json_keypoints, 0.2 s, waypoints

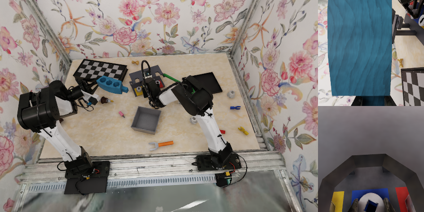R 469 14 30, 84 22 -50, 25 -97 -1, 29. L 402 265 172, 58 -82 -1, -1 1 -100, 24. Camera -183 -39 834, 53 0 -85, -5 -100 -3
{"right": {"points": [368.8, -13.1, 90.0, 462.8, 37.5, 30.0, 475.2, -10.3, 29.4]}, "left": {"points": [332.4, 363.2, 173.4, 401.3, 265.3, 149.7, 402.0, 265.1, 194.0]}}

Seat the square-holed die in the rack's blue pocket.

{"right": {"points": [368.5, -14.0, 87.8, 461.2, 42.2, 27.6, 476.5, -18.3, 27.0]}, "left": {"points": [332.2, 362.9, 173.5, 401.3, 265.0, 161.9, 401.6, 264.9, 181.9]}}
